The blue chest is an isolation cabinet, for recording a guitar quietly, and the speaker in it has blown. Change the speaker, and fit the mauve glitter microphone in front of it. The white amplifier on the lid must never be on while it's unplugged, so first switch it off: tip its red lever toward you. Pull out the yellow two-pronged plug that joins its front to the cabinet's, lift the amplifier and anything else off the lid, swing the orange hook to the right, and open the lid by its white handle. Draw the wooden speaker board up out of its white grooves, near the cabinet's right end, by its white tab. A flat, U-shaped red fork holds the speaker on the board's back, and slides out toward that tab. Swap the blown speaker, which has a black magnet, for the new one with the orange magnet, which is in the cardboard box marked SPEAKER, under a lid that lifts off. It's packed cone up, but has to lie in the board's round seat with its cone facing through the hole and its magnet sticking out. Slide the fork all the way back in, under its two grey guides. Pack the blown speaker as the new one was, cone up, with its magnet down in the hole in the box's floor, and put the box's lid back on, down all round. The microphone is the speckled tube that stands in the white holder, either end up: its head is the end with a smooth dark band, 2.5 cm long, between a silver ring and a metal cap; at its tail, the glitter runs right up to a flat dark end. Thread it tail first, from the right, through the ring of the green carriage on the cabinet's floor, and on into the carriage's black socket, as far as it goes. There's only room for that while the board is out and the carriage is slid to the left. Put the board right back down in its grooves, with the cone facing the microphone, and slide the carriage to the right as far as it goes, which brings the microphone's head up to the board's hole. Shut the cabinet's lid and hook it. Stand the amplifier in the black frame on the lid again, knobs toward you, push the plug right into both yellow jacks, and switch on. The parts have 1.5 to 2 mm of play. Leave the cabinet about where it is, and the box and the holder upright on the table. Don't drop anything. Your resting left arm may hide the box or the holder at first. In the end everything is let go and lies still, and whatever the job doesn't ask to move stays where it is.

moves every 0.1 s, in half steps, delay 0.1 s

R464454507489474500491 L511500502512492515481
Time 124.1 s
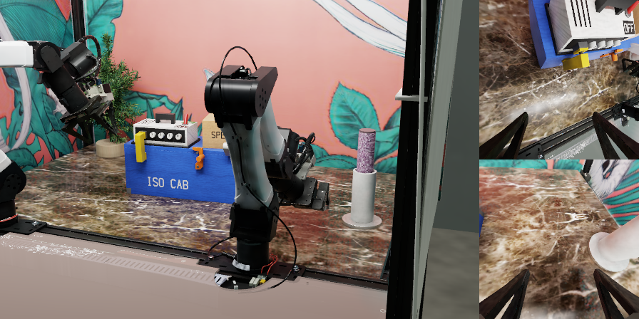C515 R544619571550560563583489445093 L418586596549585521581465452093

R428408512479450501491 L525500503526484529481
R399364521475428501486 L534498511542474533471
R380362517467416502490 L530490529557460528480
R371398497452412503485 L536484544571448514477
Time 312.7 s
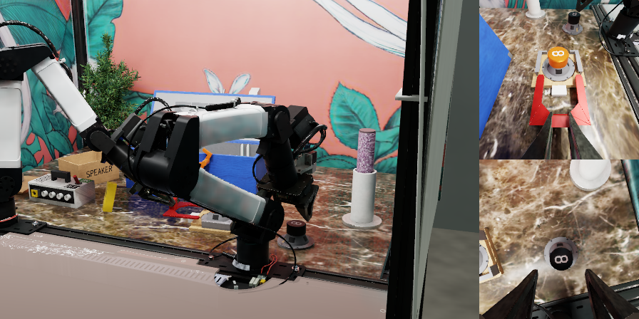C515 R531612533526590534581499441068 L465619570575561476469500405022

L502514506500496504490
L502514506
L502512506
L501512504
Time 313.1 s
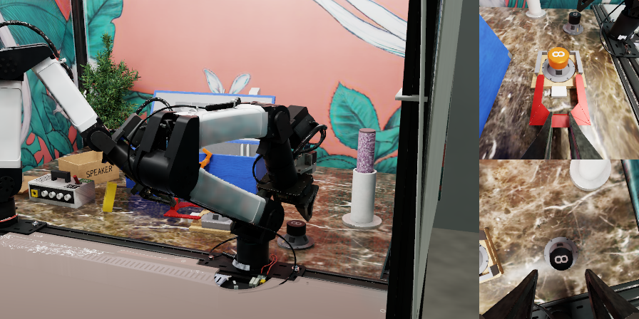C515 R531612533526590534581499441068 L465619570575561476470500405022

L500510504
L500506504
hold
hold
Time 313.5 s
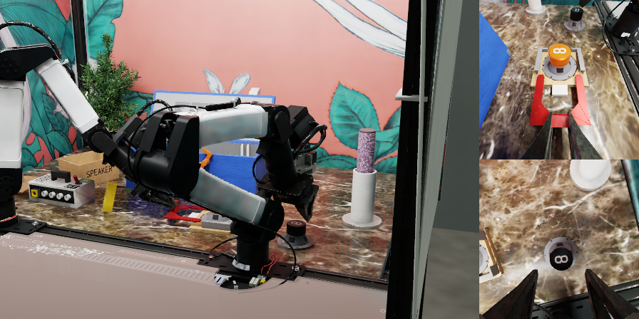C515 R531612533526590534581499441068 L465621570574562477471499404022

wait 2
L505500496
L511500494500498500490
L515500494
L517500494
L519500495
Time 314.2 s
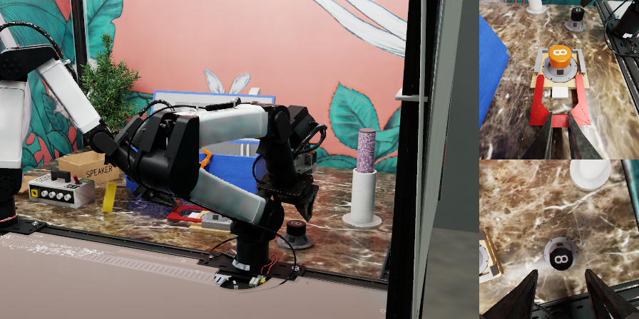C515 R531612533526590534581499441068 L467621570575563477471499404022

L523498493
L532500488
L540498487
L543500488
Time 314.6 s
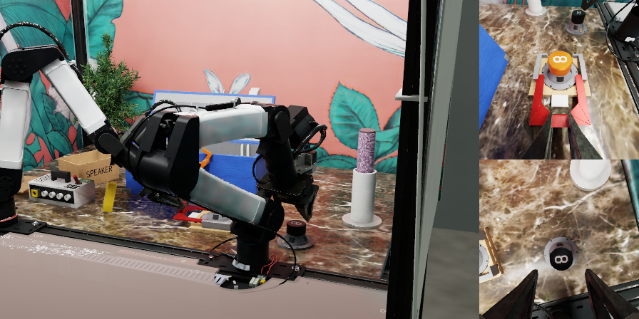C515 R531612533526590534581499441068 L471621568575563477471499404022

L539500490
L529502491
L522502492
L519500495
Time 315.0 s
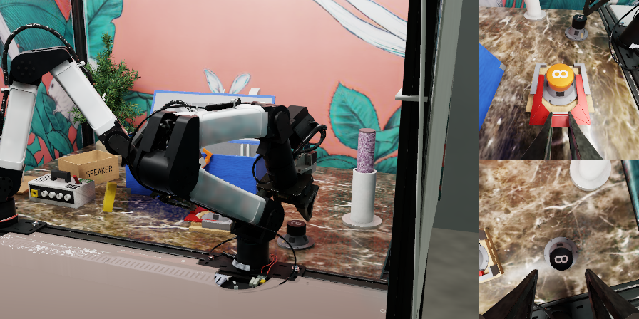C515 R531612533526590534581499441068 L478621566575562477471500404022

L519502495
L515502494
L515502494
L513502495
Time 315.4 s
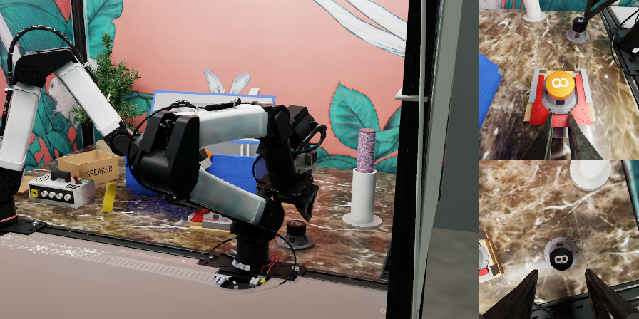C515 R531612533526590534581499441068 L481621566575562477471500404022

L513502495
L507502497
L504502499
hold
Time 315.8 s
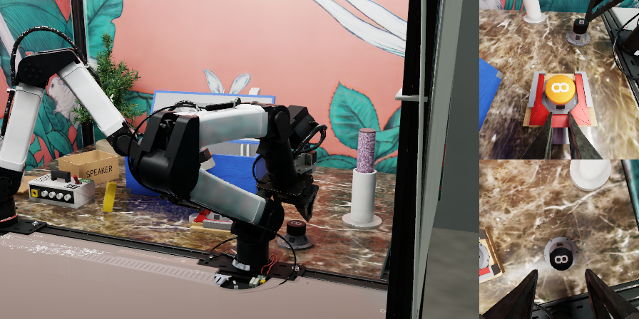C515 R531612533526590534581499441068 L482621565575562477472500404022

hold
L499502498501500502524
L499502498501500502524
L499502498501500502521
L497506497
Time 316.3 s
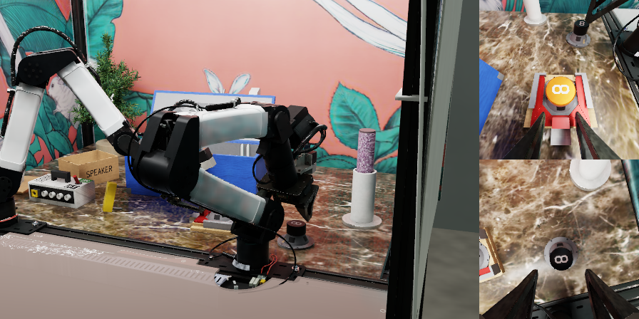C515 R531612533526590534581499441068 L483620565576562478472500404045

L495508498
L493506498
L494506500
L496506500
L496504500
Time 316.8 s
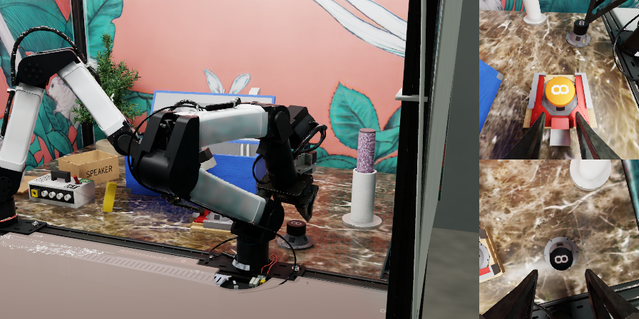C515 R531612533526590534581499441068 L483620565575562478472500404045

L498504501
L498502501
hold
L489468504
L477432507
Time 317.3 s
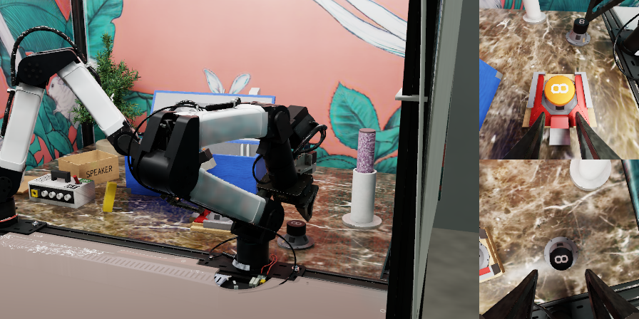C515 R531612533526590534581499441068 L483621565574563478472499404045

L455400517477486489512
L440374527457472476512
L412380539424460469524
L399394538404454466518
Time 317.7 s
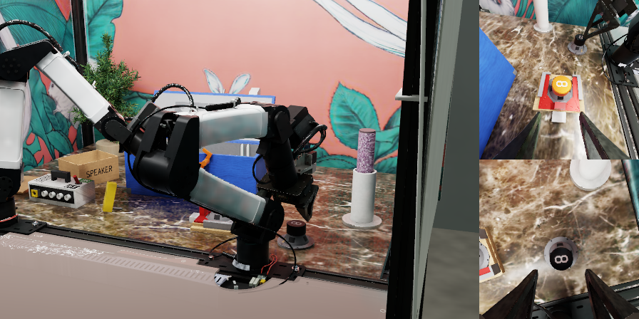C515 R531612533526590534581499441068 L472608570580556479484486402065

L394386538388458459527
L396368535385462451518
L396352537389470448509
L392350532393478448500
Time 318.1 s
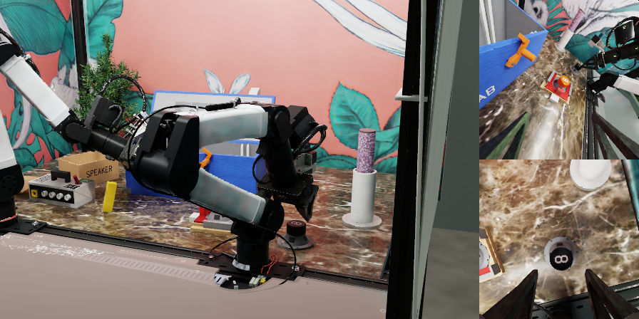C515 R531612533526590534581499441068 L453596580594529482506436423091

L387354530401484454500
L379362526408490460500
L424388509431500470500
L469418492450506480500
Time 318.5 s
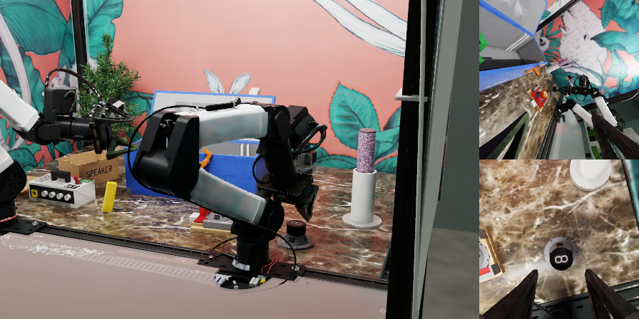C515 R531612533526590534581499441068 L438578589600503492499410456091

L500458477469512490500
L502472482483508494500
L498476490495504493500
L497476493504504492500
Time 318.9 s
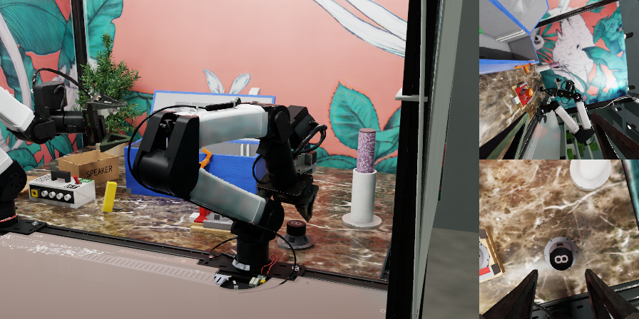C515 R531612533526590534581499441068 L436573588599498490495403475091

L497478493508504493500
L497480493508504493500
L500484494507502495500
L499488496505502496500
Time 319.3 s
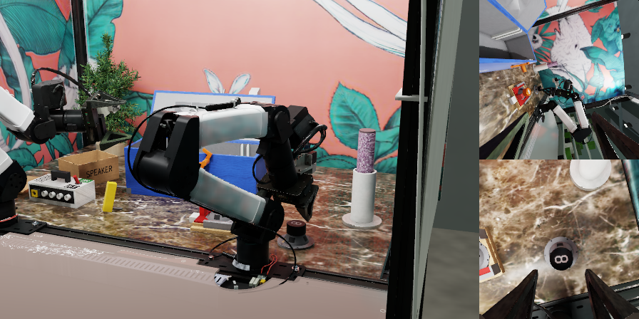C515 R531612533526590534581499441068 L436572588599496489493403475091

L499492498
L499494498
L500496500
hold
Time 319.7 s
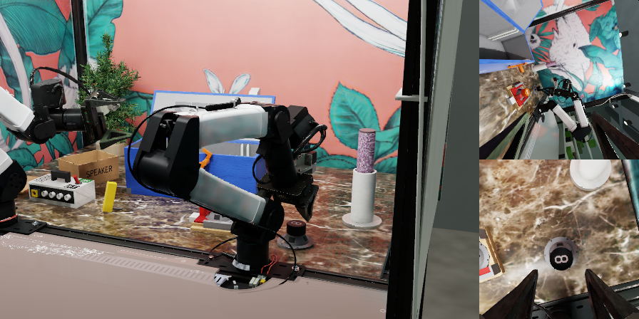C515 R531612533526590534581499441068 L436571587599495488492404473091

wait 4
R504514505
R506528511
R509530512
R513524517
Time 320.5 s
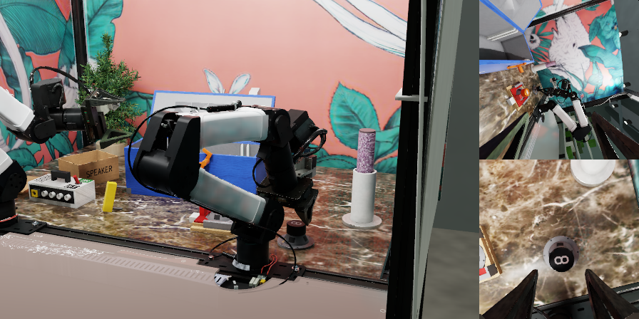C515 R530616533524591532581499441068 L436570587599495488491404473091

R516516520
R515516518
R512510515
R512508515
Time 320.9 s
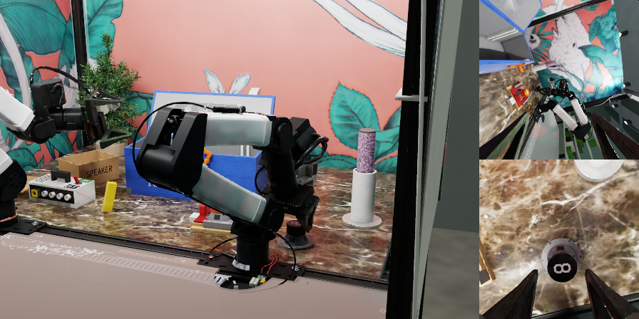C515 R531619534524591533581499442068 L436570587599495488491404473091

R512508515
R512514515
R509514514
R509508514
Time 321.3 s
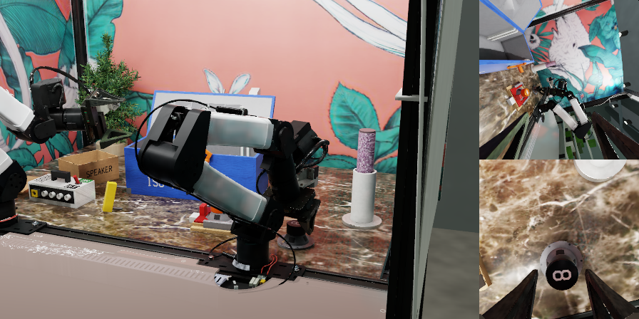C515 R532621535524591533581499441068 L436570587599495488491404473091

R509502512
R508498510
R505500507
R504500505
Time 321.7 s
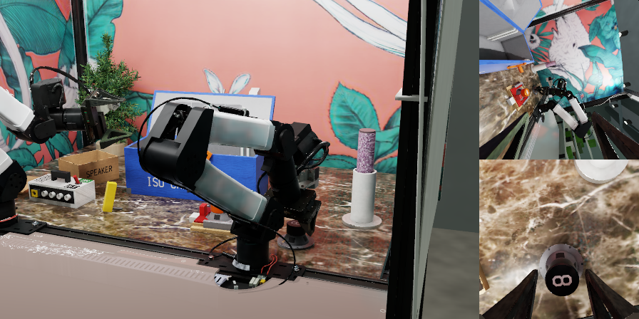C515 R533621536525591534581499442068 L436570587599495488491404473091

R504500505
R504500505
hold
hold
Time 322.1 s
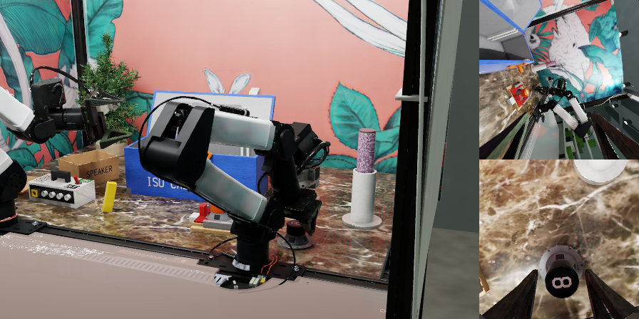C515 R533621536526591534581499441068 L436570587599495488491404473091

hold
hold
hold
R499500498498500501460
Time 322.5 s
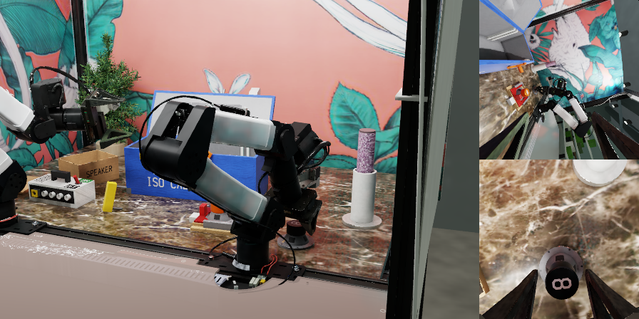C515 R533621537526590534581499441068 L436570587599495488491404473091

R499500498498500501460
R497500499498500501460
R497500499500500500460
R499500498501500502460
